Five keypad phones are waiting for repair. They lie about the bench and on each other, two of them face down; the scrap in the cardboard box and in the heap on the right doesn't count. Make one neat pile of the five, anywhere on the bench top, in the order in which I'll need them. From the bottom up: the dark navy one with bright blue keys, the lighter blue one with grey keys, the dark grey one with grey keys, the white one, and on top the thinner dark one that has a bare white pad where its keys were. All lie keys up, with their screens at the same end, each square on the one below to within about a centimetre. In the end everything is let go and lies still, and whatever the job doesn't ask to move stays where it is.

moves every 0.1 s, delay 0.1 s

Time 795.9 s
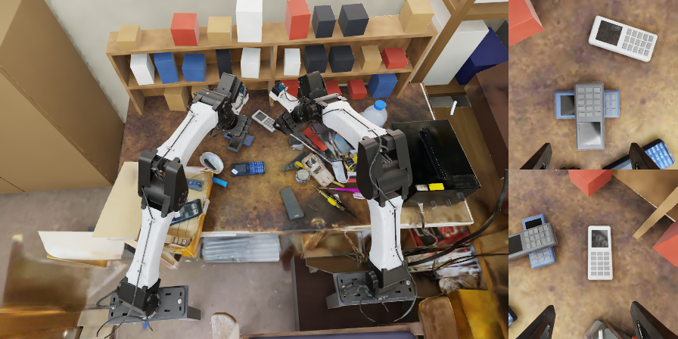C562 R519706408452578540565501576072 L481709399518592534590499456073

L500507502
L500506502
L500507502
L500510501
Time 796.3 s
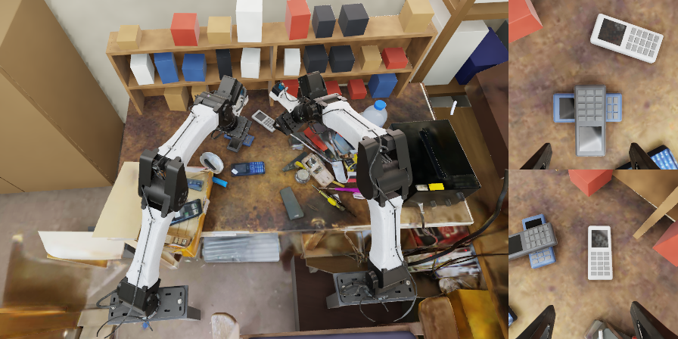C562 R519706408452578540565501576072 L482712400518592534590499457073

L500507501
L500507501
L499507501
L499507500
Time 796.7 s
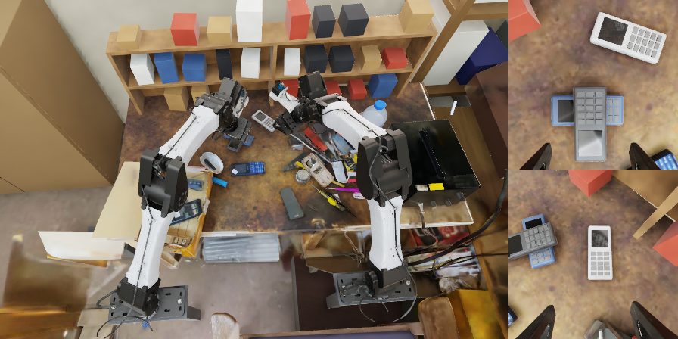C562 R519706408452578540565501576072 L482714400518592535590499457073

L499505499
L499504500
L499504499
L499503499
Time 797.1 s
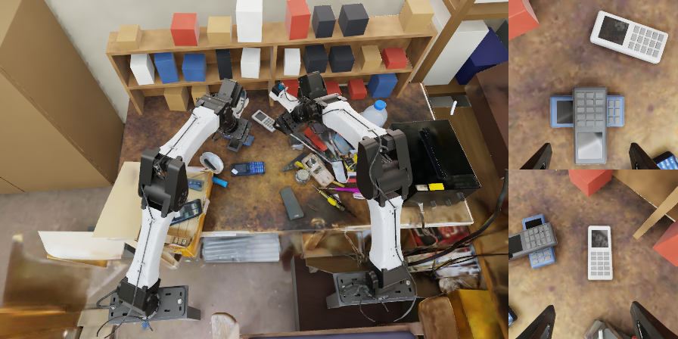C562 R519706408452578540565501576072 L482714400518592535590499457073

L499503499
L499503499
L499504499
L499503499
L499503499
L499503499
L499503499
L499503499
L499512500
L499519500
L499524501499498501500
L500523502
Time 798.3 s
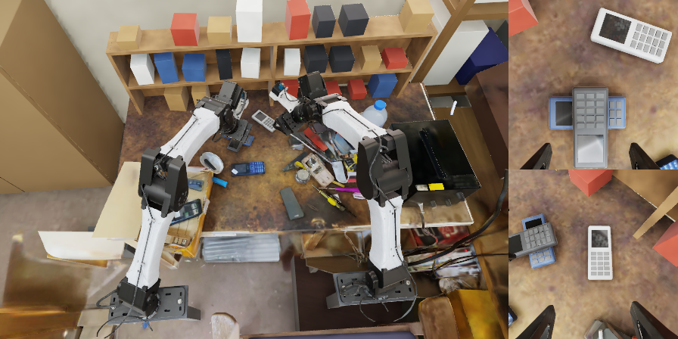C562 R519706408452578540565501576072 L482717400518592535591499458073

L501516503
L500513501
L500512501
L500513501
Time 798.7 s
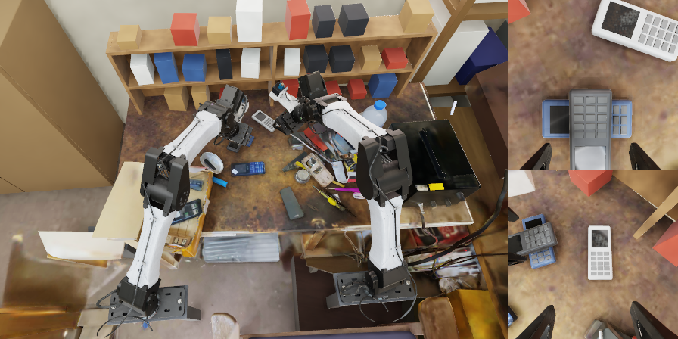C562 R519706408452578540565501576072 L482721401517592535591499458073

L500513501
L500514501
L499514500
L499512500
